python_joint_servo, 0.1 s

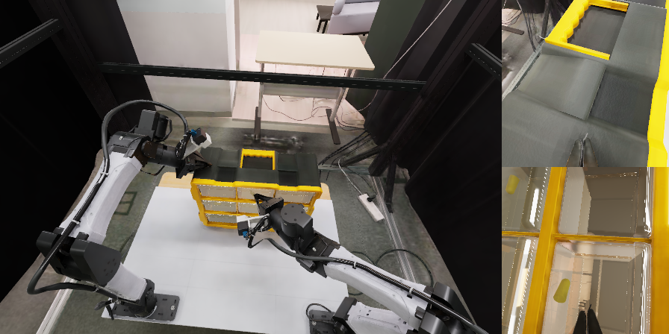R joints 51 70 43 14 13 -85, 287 -18 256, 77 60 -22, 19 11 97, 0. L joints -7 91 100 -66 47 48, 346 146 327, 30 -77 -57, -94 -35 -1, 0. Camera -86 -14 859, 63 4 -77, 9 -100 2
right.servo_j([0.889, 1.227, 0.747, 0.248, 0.231, -1.487])
right.gripper.move(0.000)
left.servo_j([-0.116, 1.585, 1.748, -1.144, 0.820, 0.840])
left.gripper.move(0.000)

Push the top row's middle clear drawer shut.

right.servo_j([0.888, 1.223, 0.751, 0.247, 0.230, -1.480])
right.gripper.move(0.001)
left.servo_j([-0.114, 1.602, 1.745, -1.149, 0.797, 0.846])
